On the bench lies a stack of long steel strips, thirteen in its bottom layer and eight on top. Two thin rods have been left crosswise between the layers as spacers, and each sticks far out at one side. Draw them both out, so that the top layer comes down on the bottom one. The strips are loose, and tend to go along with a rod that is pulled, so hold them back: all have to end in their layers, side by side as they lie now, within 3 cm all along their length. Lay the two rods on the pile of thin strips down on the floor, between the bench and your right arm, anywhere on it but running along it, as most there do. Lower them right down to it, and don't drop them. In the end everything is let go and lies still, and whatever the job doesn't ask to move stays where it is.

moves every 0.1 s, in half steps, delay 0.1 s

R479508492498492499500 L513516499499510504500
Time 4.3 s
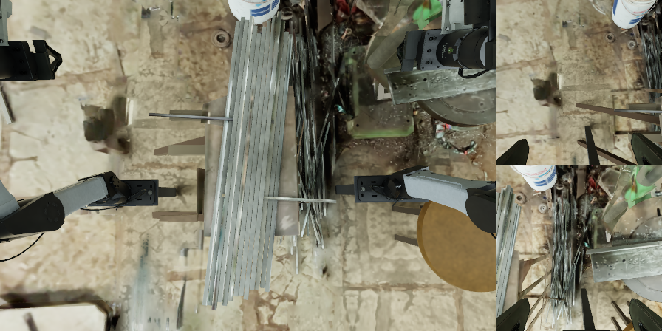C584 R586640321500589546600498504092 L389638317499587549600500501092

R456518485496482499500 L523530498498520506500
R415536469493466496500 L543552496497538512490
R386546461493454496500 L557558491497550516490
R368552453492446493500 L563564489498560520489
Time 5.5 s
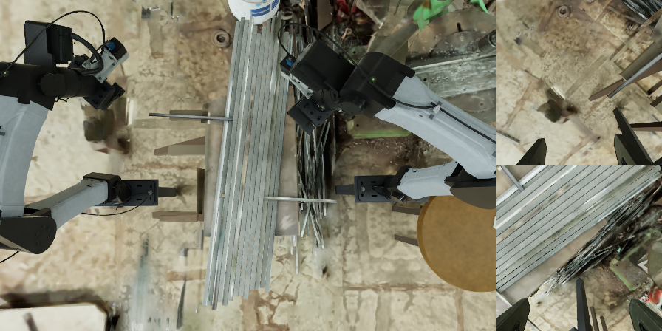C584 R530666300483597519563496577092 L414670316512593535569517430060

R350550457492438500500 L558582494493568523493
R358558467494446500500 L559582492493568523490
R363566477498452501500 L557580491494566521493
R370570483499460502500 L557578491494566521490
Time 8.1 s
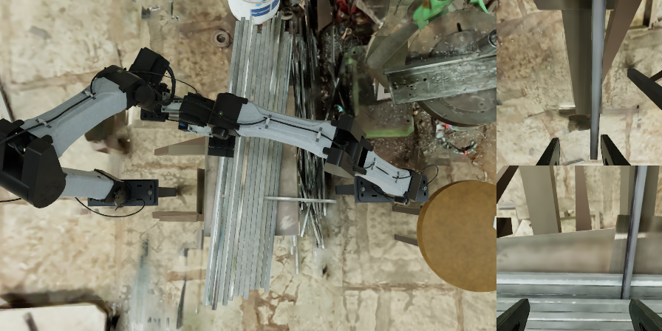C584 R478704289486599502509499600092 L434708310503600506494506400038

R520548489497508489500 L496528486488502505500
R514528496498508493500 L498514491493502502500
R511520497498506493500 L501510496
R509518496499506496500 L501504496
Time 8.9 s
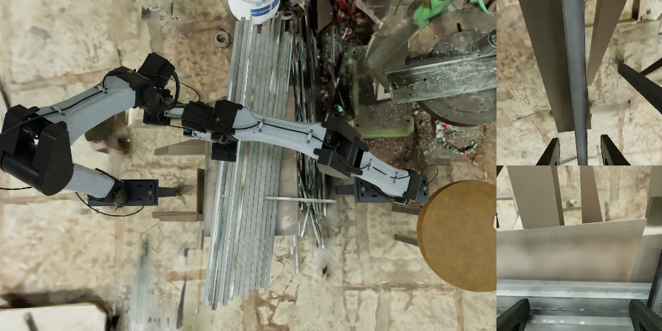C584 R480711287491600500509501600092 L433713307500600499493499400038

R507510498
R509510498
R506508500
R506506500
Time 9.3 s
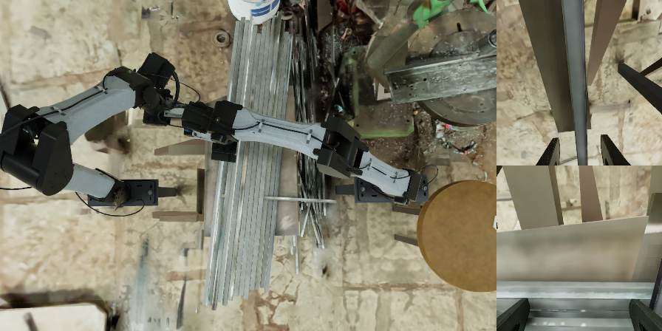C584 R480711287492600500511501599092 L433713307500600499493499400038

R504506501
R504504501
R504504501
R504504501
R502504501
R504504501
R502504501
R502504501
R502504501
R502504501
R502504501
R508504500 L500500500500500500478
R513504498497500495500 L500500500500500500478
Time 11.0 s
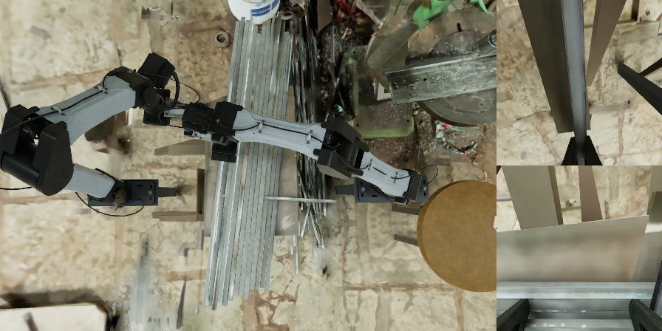C584 R480712287492600501512500599092 L433713307500600499493499400008

R509504498 L500500500500500500493
R509504498 L485496502501500504493
R509504498 L470490502
R504504499 L453488505502500507493
R504504499 L438486505502502507493
R502504499 L423486507502502507493
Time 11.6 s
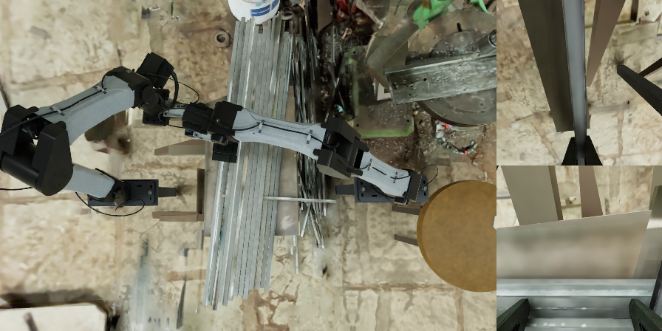C584 R481711287493600501512500599092 L432713307501600498493498400008

R502504499 L416486511504502507493
R502504499 L413488514506502508493
R502504499 L410488516506502508493
R501504498 L408488515507502510493
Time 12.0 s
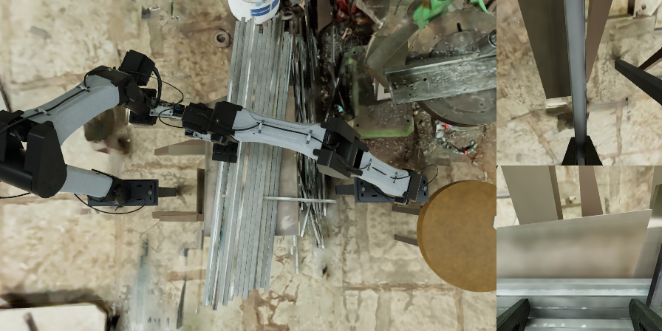C584 R481711286494600501512500599092 L423713307502600496493496400008

R501504498 L410488516507502510493
R501504498 L413490514505502510493
L413490512505502510493
L414492510505502510493
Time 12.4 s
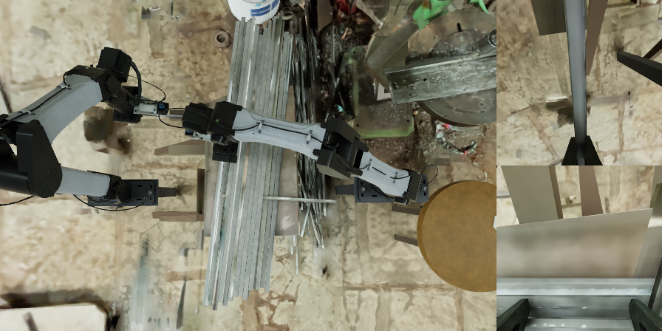C584 R481711286494600501512500599092 L412713308502600497493497400008

L414492508505502510493
L424480511504502509493
L432470513504502507493
R491472502502498509500 L452446523505500506493
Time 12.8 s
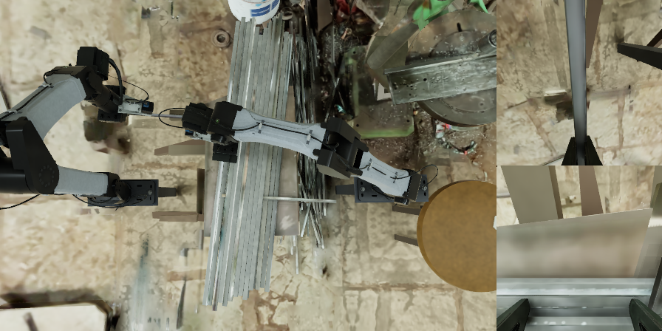C584 R481711286494600500512500599092 L401713308502600496493496400008

R482442505504498516500 L466424540510500503493
R489402503504500516484 L504418545514500502493
R497362503502500513484 L535422537515502500493
R524340511504502509471 L574442526513502499493
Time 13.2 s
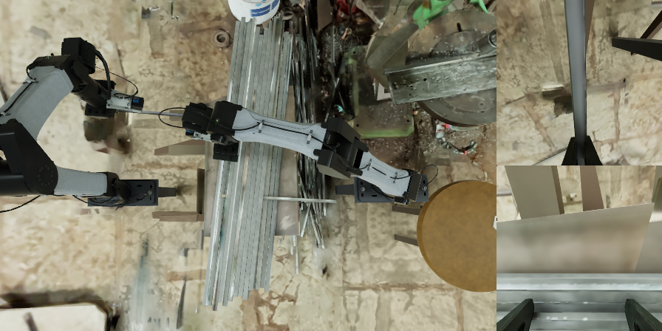C584 R483709286497600499512501599081 L399704309500600493492493401008

R535344523505502512479 L603460519513500499493
R553372540506504514481 L615470512511496499493
R562376560510504524490 L618472509509494498493
R573388563510502524487 L620472510509490498493
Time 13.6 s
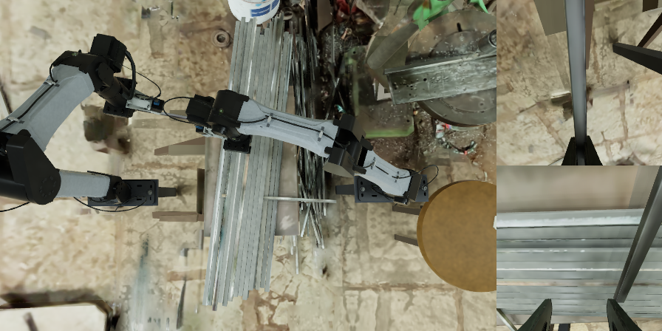C584 R496699286509599495516504599049 L416701309499600495482495402008

R576404560511500520492 L620476510507490498493
R555422547511496518493 L614484508505488497493
R535432537511494518500 L608486506505488497493
R507434527512492522500 L579486508505488497493
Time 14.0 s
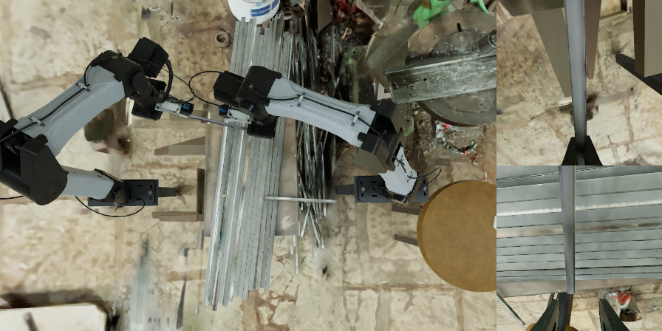C584 R510693293511599493520505598037 L435699308499600498478497402008

R491434522514492525500 L555486512503488497493
R484434520516494525500 L527488514502488499493
R484432518516494525500 L518490516503490497493
R484432518516494525500 L512490516503492497493
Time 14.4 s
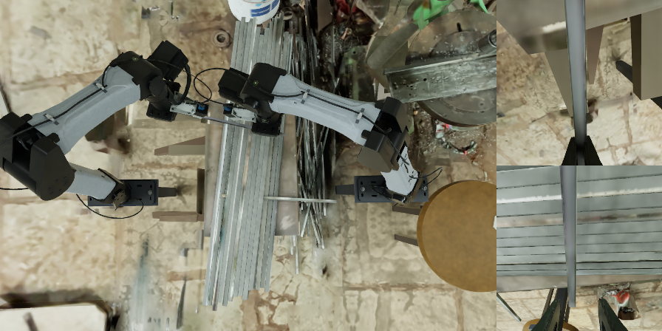C584 R513694294512599492519506598036 L443698307499600498480497402008

R482432520516494525500 L510490515503492497493
R487438515513496520500 L512490516503492497493
R492454512510498515500 L512490516503494497493
R493472508506500508500 L509492513503494497493
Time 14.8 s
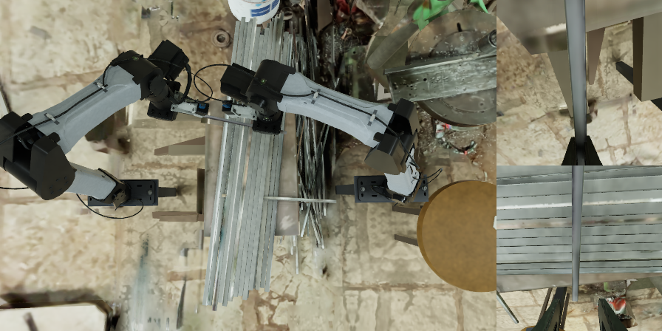C584 R511688295504600496517503599036 L443698308499600498481498402008

R496486505 L504494507
R497494503 L501498502
R495494503
R496496501
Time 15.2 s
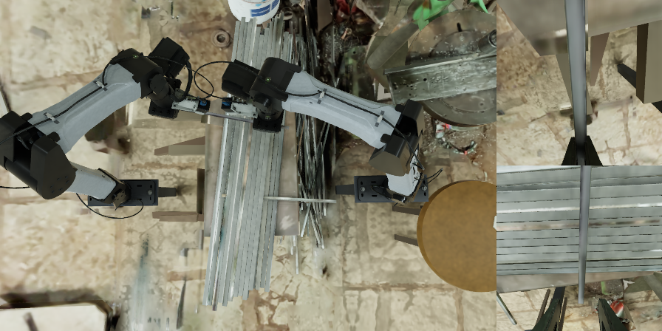C584 R510686296501600498516501599036 L444697309500600499483499401008

hold
hold
hold
R501504498
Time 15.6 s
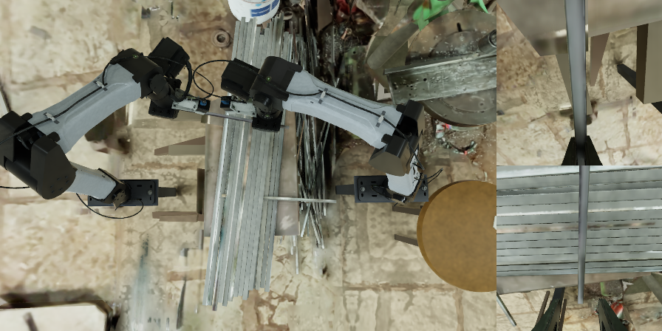C584 R510685296500600499516501599036 L444697309500600499483499401008

R501504498
R500504500
R500504500
R500506500
R501506498
